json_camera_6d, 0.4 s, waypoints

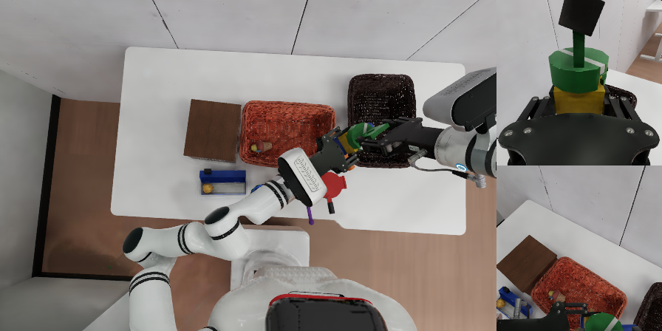R 242 -60 520, -32 -24 92, 83 -54 15, 55. L 219 -51 603, 79 -51 33, 54 84 3, 44. Camera 955, -1 -8 -100
{"right": {"position": [0.242, -0.060, 0.520], "rotation": [-0.462, -0.808, -0.367, 0.828, -0.540, 0.147], "gripper": 0.055}, "left": {"position": [0.219, -0.051, 0.603], "rotation": [0.292, -0.155, -0.944, 0.537, 0.843, 0.027], "gripper": 0.044}}

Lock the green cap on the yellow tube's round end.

{"right": {"position": [0.259, -0.045, 0.492], "rotation": [-0.458, -0.805, -0.376, 0.829, -0.540, 0.147], "gripper": 0.055}, "left": {"position": [0.216, -0.048, 0.601], "rotation": [0.276, -0.136, -0.952, 0.524, 0.851, 0.030], "gripper": 0.000}}
